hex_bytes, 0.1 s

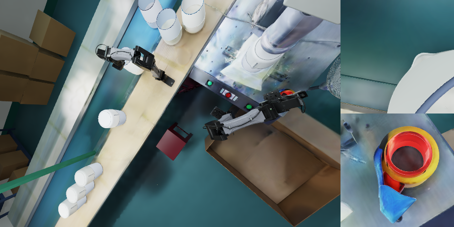R 421 801 63, 56 78 27, 43 1 -90, 80. L -659 792 379, -40 91 8, 43 11 90, 10. Camera 968, -28 96 -3, 96 28 0

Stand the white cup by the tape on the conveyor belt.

8008008008008008001FA85A7768438327F3792FFF
